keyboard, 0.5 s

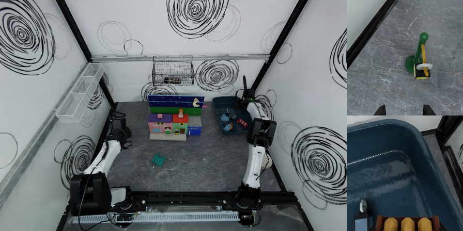R 508 793 746, 18 77 62, 96 -2 -26, 51. L -319 734 474, -33 70 64, 89 0 46, 36. Camera 890, 0 77 64, 100 0 0

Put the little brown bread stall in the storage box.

R> a2 f43 w2 i1 x41
